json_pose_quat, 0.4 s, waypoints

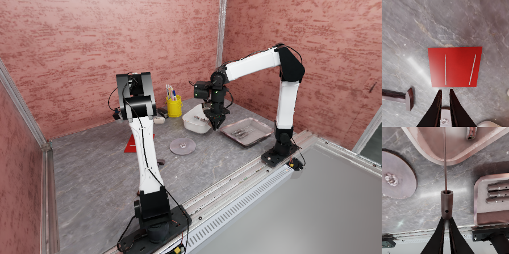R 235 -113 103, -1 -2 -100, -14 -99 2, 11. L 426 187 85, 8 15 -99, 83 -56 -2, 17. Camera -270 375 561, 69 -47 -55, -57 -82 0
{"right": {"position": [0.235, -0.113, 0.103], "rotation": [0.008, 0.997, -0.071, -0.004], "gripper": 0.011}, "left": {"position": [0.426, 0.187, 0.085], "rotation": [0.046, -0.880, -0.467, -0.070], "gripper": 0.017}}

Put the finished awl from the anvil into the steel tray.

{"right": {"position": [0.205, -0.189, 0.108], "rotation": [0.010, 0.896, -0.444, 0.005], "gripper": 0.000}, "left": {"rotation": [0.046, -0.881, -0.467, -0.069]}}
